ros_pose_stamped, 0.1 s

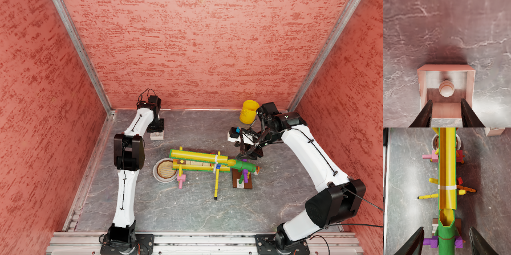R 291 -131 236, 6 58 -81, 100 -9 1, 53. L 537 249 51, 25 2 -97, 6 -100 -1, 36. Camera -116 61 883, 63 -1 -77, 0 -100 1
right_pose: {position: {x: 0.2914, y: -0.1315, z: 0.2363}, orientation: {x: -0.700, y: -0.645, z: -0.229, w: 0.204}}
right_gripper: {position: 0.0533}
left_pose: {position: {x: 0.5369, y: 0.2489, z: 0.0510}, orientation: {x: -0.992, y: -0.027, z: -0.126, w: 0.008}}
left_gripper: {position: 0.0359}

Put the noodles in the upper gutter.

right_pose: {position: {x: 0.2914, y: -0.1315, z: 0.2364}, orientation: {x: -0.700, y: -0.645, z: -0.229, w: 0.204}}
right_gripper: {position: 0.0537}
left_pose: {position: {x: 0.5413, y: 0.2502, z: 0.0369}, orientation: {x: -0.991, y: -0.042, z: -0.129, w: -0.005}}
left_gripper: {position: 0.0337}
